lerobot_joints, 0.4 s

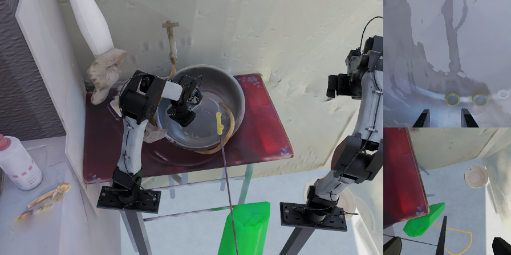R joints -14 78 98 -84 -7 -11, 278 -357 310, 46 1 -89, -1 -100 -2, 92. L joints -22 115 68 -29 -2 13, 374 167 -9, 24 -6 -97, -56 -83 -9, 33. Camera -525 43 1087, 62 6 -78, 10 -99 0
{"right_j1.pos": -13.7, "right_j2.pos": 78.1, "right_j3.pos": 98.4, "right_j4.pos": -83.9, "right_j5.pos": -6.9, "right_j6.pos": -11.2, "right_grip.pos": 100, "left_j1.pos": -21.7, "left_j2.pos": 115.2, "left_j3.pos": 68.0, "left_j4.pos": -28.9, "left_j5.pos": -1.9, "left_j6.pos": 13.2, "left_grip.pos": 36}

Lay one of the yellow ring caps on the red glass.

{"right_j1.pos": -13.7, "right_j2.pos": 78.1, "right_j3.pos": 98.4, "right_j4.pos": -83.9, "right_j5.pos": -6.9, "right_j6.pos": -11.2, "right_grip.pos": 100, "left_j1.pos": -24.0, "left_j2.pos": 119.4, "left_j3.pos": 67.1, "left_j4.pos": -25.9, "left_j5.pos": -5.6, "left_j6.pos": 10.8, "left_grip.pos": 34}
